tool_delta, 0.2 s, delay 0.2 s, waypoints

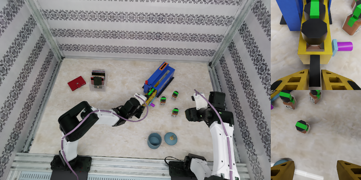R 303 772 353, -11 86 49, 98 0 22, 50. L 42 906 461, 51 59 63, 78 -1 -62, 12. Camera 954, 1 85 53, 100 -1 0

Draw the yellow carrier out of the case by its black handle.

R500499500500501501501 L488499488503497500496
